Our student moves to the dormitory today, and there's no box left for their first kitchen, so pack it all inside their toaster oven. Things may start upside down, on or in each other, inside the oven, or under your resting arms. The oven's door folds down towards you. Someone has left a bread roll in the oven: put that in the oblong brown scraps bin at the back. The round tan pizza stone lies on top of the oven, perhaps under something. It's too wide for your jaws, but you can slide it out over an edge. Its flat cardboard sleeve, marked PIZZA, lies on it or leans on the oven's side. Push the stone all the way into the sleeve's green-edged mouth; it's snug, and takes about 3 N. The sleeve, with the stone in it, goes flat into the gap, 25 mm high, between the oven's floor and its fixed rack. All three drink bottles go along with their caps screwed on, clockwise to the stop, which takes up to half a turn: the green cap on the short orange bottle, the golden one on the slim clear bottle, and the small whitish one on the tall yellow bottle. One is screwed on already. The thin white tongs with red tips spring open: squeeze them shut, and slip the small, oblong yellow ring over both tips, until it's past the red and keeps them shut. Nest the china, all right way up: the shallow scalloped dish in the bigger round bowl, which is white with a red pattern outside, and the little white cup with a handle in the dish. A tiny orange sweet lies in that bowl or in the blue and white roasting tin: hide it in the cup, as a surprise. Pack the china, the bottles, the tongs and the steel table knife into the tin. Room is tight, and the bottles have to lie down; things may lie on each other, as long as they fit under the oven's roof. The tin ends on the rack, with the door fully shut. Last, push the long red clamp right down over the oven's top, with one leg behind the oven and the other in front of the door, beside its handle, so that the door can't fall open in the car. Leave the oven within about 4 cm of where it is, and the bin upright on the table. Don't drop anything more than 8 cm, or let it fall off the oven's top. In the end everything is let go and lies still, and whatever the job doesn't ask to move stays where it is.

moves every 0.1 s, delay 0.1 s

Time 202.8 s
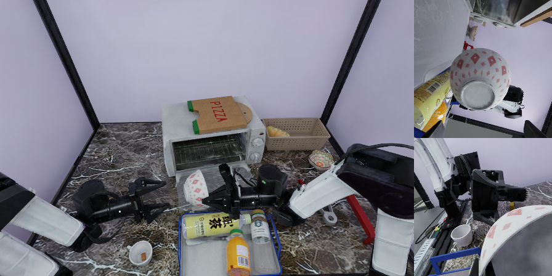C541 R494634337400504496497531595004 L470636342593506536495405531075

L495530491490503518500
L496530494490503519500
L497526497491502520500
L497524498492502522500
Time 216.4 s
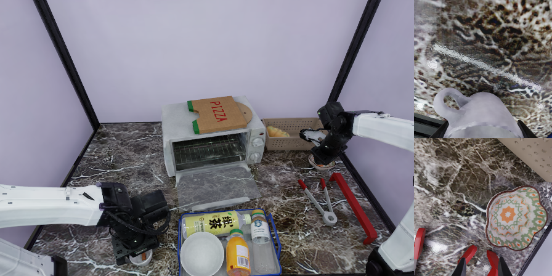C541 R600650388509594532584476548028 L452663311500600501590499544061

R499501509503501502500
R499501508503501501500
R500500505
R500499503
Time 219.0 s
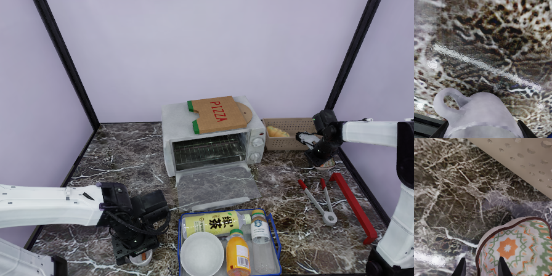C541 R601661398508592538586475544028 L452663311500600501590499544061

R500510490496498499500
R500509491497498499472
R500505495498498499472
R500503497498499499486
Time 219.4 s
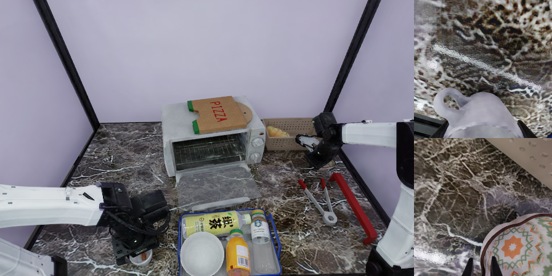C541 R601663397509593537586474545005 L452663311500600501590499544061

R499504496498499500495
R499504496
R499504496
R499504496
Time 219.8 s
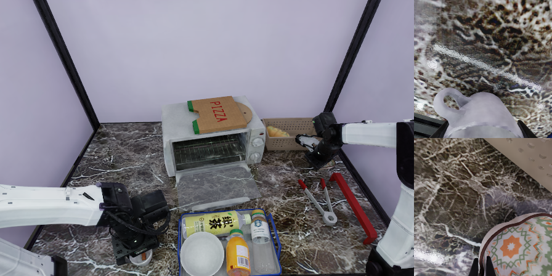C541 R601663397509593537585474546005 L452663311500600501590499544061

R499503496
R499503496
R499503496
R500503496
R500503496
R500503496
R499503496
R499503496
R499503496
R499503496
R500503496
R499503496
R500496490496500500496
R500488485493500500496
R501472484493500500496
R501456485493500500496
R500439490496500500496
R500424502503501500496
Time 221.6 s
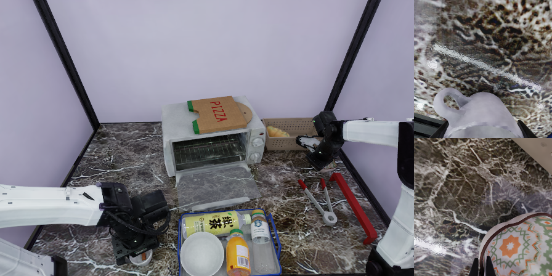C541 R601661391508596525585480549005 L452663311500600501590499544061

R498417512510500500496
R497419514513499500496
R490434503511494500496
R482448494510489500496
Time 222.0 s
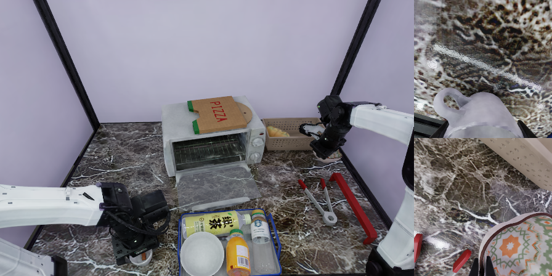C541 R600645393507596529585479549005 L452663311500600501590499544061

R467459481508480500496
R456464473508473500496
R447471462507467500496
R444475458506464500496
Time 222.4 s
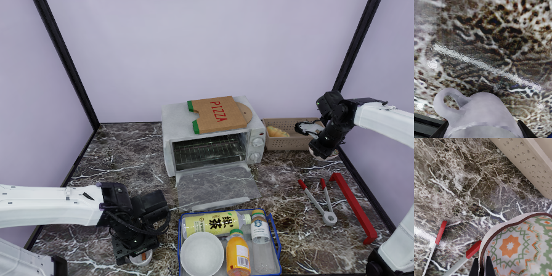C541 R589640384499595530573480566005 L452663311500600501590499544061

R443476458506462500496
R442476459507461501496
R442478459507461501496
R442479458507461501496
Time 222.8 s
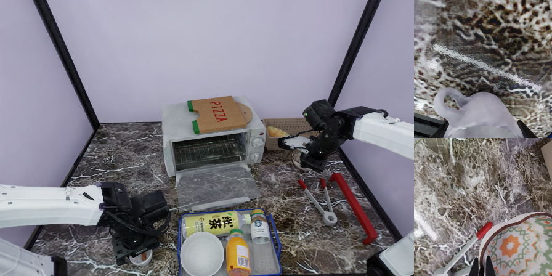C541 R572639368487595527543481588005 L452663311500600501590499544061

R442480458507462502496
R442481457507462503496
R442484456507463504496
R442485455507463504496
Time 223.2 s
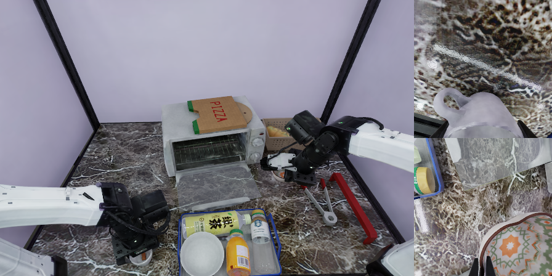C541 R555638352478595520506481598005 L452663311500600501590499544061

R442486455507464505496
R441486455507464506496
R441488455506464507496
R439490456506464508496
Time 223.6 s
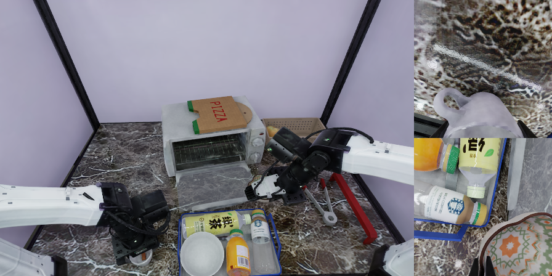C541 R540639335472595510469481593005 L452663311500600501590499544061

R437492456505464508496
R435491456505464509496
R432486456505464511496
R429481457505464513496
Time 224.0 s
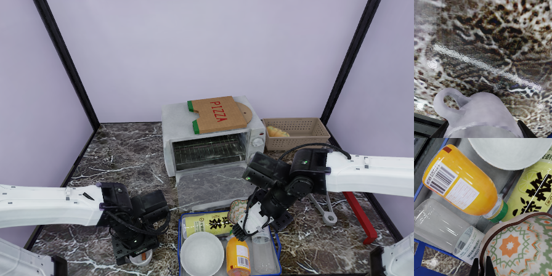C541 R527645318473596497437485576005 L452663311500600501590499544061

R429477462505467515496
R432476465505469515496
R446481475505477514496
R459486482504482512496
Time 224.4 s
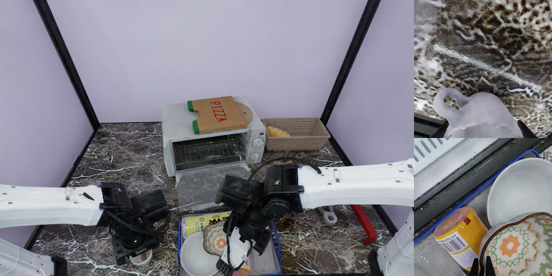C541 R513647305472595489418482554005 L452663311500600501590499544061

R471485491503489511496
R476481496503494511496
R479479498502496511496
R480478499502497510496
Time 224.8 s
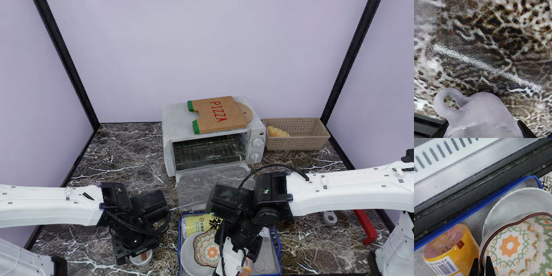C541 R510648303472595487414481548005 L452663311500600501590499544061

R481478499502497510496
R481478499502498510496
R482479499502498509496
R485481499502499508496
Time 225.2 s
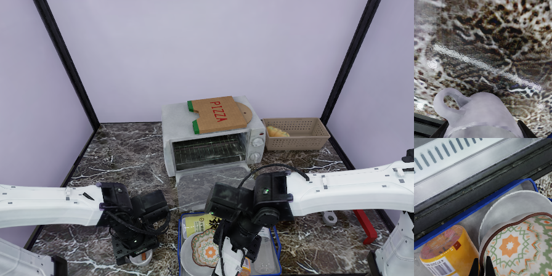C541 R508646303468594487414477546005 L452663311500600501590499544061

R491486500501499506496
R497492500
R501495501
R501496501
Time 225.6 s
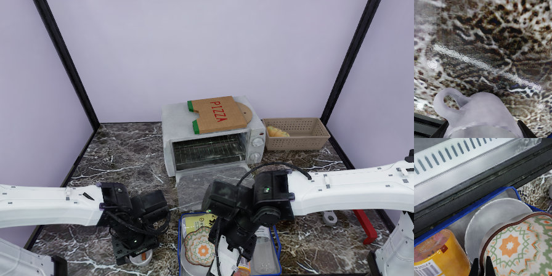C541 R505644303465593488415473545005 L452663311500600501590499544061

R501497501
R501499501
hold
R501502501
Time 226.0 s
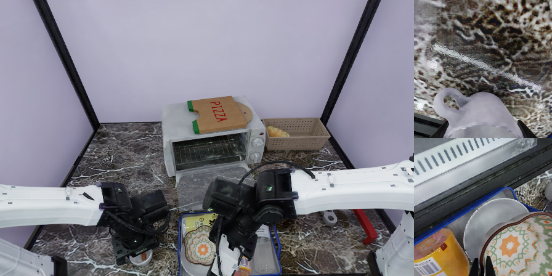C541 R505643303463592488415472545005 L452663311500600501590499544061

R501502501
R501502501
R501502501
R501502501
R501502501
R501502501
hold
R497507501501500503496
R493512501502500507496
R495519501501499506496
R498520500501500504496
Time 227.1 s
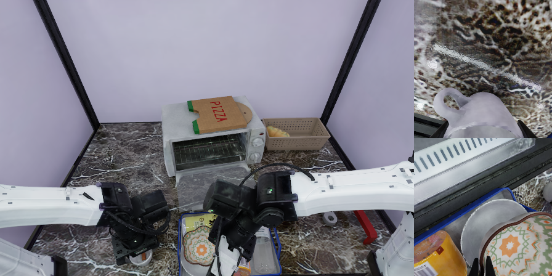C541 R505646303461591488416469545005 L452663311500600501590499544061

R498516501501500503496
R498510500
R499510501
R500510501
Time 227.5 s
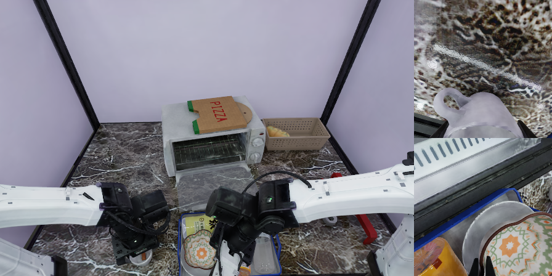C541 R504649303458590489417467544005 L452663311500600501590499544061

R501513501
R503512500
R503512500
R503513500500500498496
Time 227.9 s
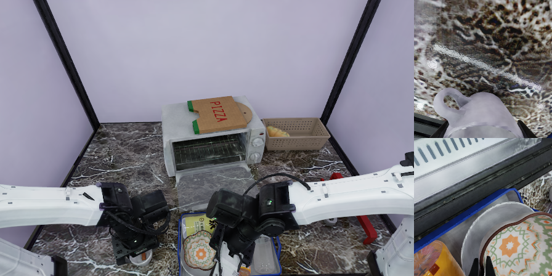C541 R504651303457590489417466544005 L452663311500600501590499544061

R504513500
R504512500
R504511500
R504510500
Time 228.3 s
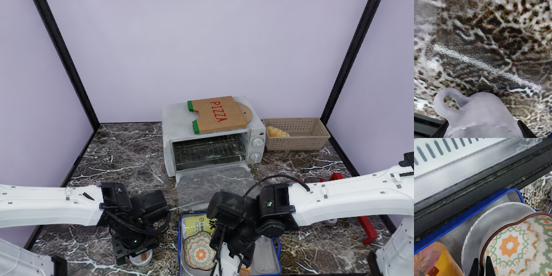C541 R504652303457590489417466544005 L452663311500600501590499544061

R503510500
R503509500499500498514
R503508500499500498512
R502506500500500498510
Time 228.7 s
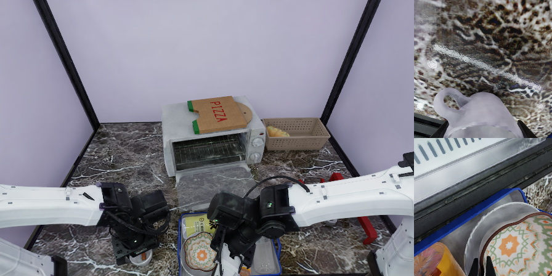C541 R504652303457589489417465544016 L452663311500600501590499544061

R503507499
R504507499499500497500
R504506500
R504503500
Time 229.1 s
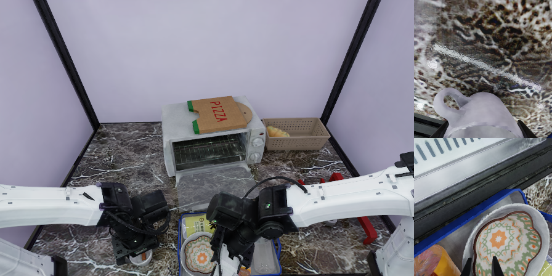C541 R504654303458590489417466544016 L452663311500600501590499544061

R503501499
R502500499
R502500499
R502500500
R502500500
R502500500
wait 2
